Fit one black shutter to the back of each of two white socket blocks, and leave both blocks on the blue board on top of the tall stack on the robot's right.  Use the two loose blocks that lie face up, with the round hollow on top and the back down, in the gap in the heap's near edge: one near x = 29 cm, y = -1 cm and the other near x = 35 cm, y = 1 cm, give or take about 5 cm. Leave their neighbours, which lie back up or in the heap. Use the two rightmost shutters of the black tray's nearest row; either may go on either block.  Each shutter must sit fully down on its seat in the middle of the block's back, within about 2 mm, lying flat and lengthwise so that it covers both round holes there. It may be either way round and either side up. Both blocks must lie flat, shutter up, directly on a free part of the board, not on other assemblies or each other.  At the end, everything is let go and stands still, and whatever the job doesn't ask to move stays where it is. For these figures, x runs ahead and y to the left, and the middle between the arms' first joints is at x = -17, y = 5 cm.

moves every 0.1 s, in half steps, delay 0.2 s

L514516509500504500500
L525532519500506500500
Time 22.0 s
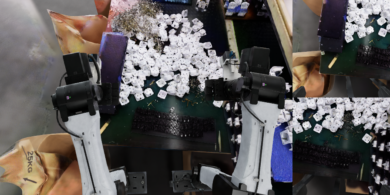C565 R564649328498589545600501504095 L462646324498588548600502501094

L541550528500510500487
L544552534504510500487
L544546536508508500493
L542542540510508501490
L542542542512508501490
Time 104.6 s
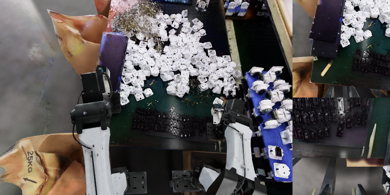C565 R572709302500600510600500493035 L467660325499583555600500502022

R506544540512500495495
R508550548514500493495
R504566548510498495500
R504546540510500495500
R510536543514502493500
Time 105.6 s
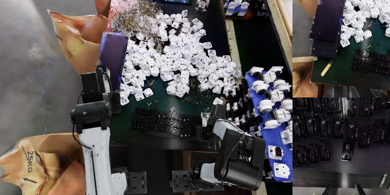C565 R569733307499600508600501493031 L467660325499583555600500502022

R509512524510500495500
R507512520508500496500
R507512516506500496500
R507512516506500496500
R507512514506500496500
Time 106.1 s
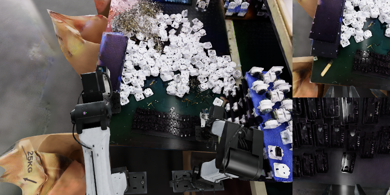C565 R569738309500599511600501494031 L467660325499583555600500502022

R505508514506500496500
R505500514506500496500
R507496514506500496500
R507494512
R505494510
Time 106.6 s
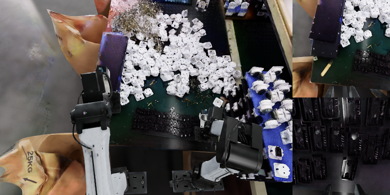C565 R569741309500599512600500494031 L467660325499583555600500502022

R505494510
R506496508
R506496508
R504496508
R502496506
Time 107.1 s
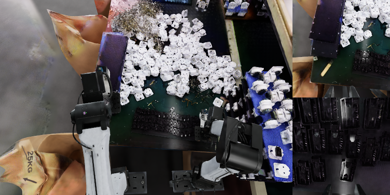C565 R569741310501599513600500494031 L467660325499583555600500502022

R502496506
R502496506
R502496506
R502496506
R502496506
R502498504
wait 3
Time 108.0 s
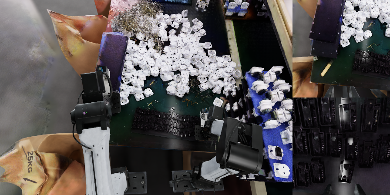C565 R570741310502599514600499494031 L467660325499583555600500502022

R502504502498514502500
R502510504496530502500
R502514504492528502500
R500522496488518503500
R499522490488510503500
R499520486490506501500
R497516486490504501500
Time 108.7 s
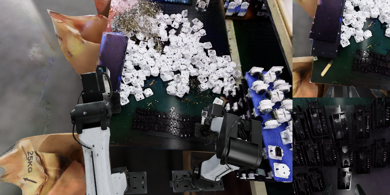C565 R570742313503599512599499483031 L467660325499583555600500502022

R499514488492502502500
R499512490492502502500
R497512488494502502500
R497510488494502502495
R497510486494502502495
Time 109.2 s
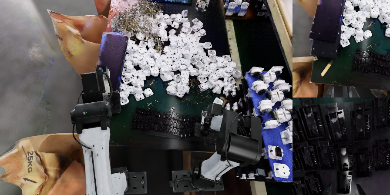C565 R570743313502599510598500481031 L467660325499583555600500502022

R497508488494500502492
R499506490496500500492
R498504492496500500492
R498502494498500500492
R498502494498500500492
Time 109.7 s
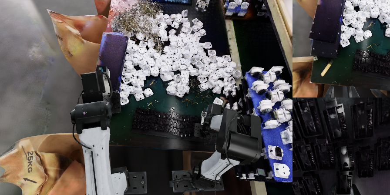C565 R570744312502600508598500481019 L467660325499583555600500502022

R498502496498500500494
R498502496498500500494
R498502496498500502495
R498502496498500502506
R498502496
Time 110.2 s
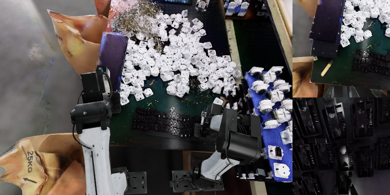C565 R570744312502600508598499481015 L467660325499583555600500502022

R498502496
R498500496
R498500496
R498500496
R498500496
R498500496
R498502496
R498500496
R500500496
R498500496
R498502496
hold
hold
R498500496
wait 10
R500488494
R500474492
R501460490
R508448508510498497500
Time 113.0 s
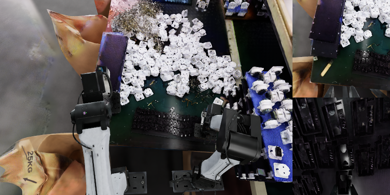C565 R570744310502600505598499481015 L467660325499583555600500502022

R513430517516496495500
R517416515518496495500
R520388507518494495500
R524368505518492493500
R526354505518488493500
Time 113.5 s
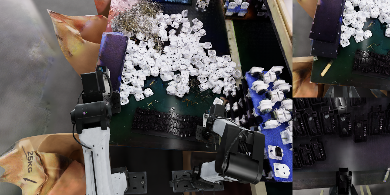C565 R569733304501600503598500481015 L467660325499583555600500502022

R526350501514488495500
R531354490512488495500
R537356482510488493500
R544362470512490491500
R548364464513490487500
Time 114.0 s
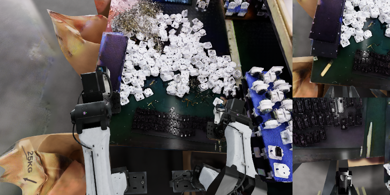C565 R574709303503600510599499484015 L467660325499583555600500502022

R556372455515490483500
R562374453515490479500
R577384452513490479500
R586390454513488479500
R586418456509486482500
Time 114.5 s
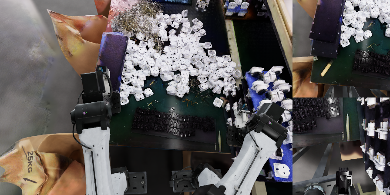C565 R583684292507599512598495481015 L467660325499583555600500502022

R580442458505484486500
R574458460503482488500
R559466477505482484500
R563474475505484484500
R568482467503486488500
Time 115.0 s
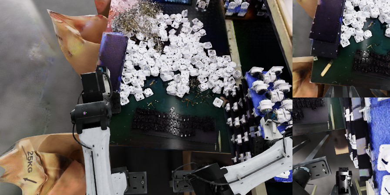C565 R598671277508599511598495479015 L467660325499583555600500502022

R582484454501490490500
R572484468501490486500
R565484473501488484500
R561484475501490484500
R563484473499492484500
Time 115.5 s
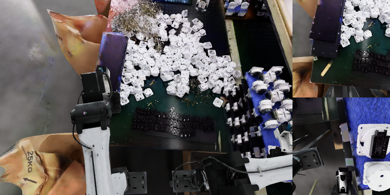C565 R606671268501600510598500481015 L467660325499583555600500502022

R561488477499494484500
R553486483499494482500
R551486485499496482500
R549488484499496480500
R547490486499496480500
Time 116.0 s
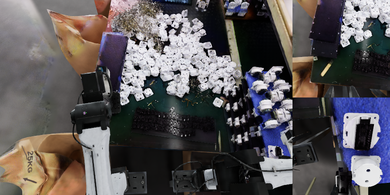C565 R610672264498600509599503484015 L467660325499583555600500502022

R549492486499496480500
R551492487497498480500
R553494489497498480500
R551490491497498478500
R548486492497498476500
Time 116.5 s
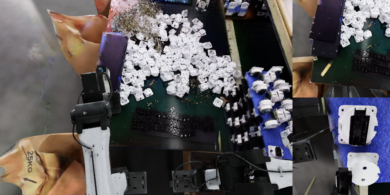C565 R612673262496600509599505485015 L467660325499583555600500502022

R544484492499498476500
R544482492499498476500
R544482494499500476500
R544482496497500476500
R538486498499500480500
